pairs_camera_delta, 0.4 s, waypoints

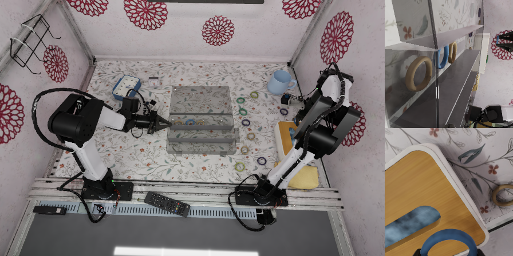R 458 -28 854, 0 51 86, 59 -70 41, 38. L -106 -16 909, 94 10 32, 32 -49 -81, 0. Camera 831, 0 -50 -86

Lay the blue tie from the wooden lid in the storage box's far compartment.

R: position x=-172 y=-23 z=-11 rotation rx=-0.3 ry=+13.1 rz=+22.6 grip=-10 | L: position x=-3 y=+4 z=+7 rotation rx=-1.1 ry=-2.0 rz=+0.1
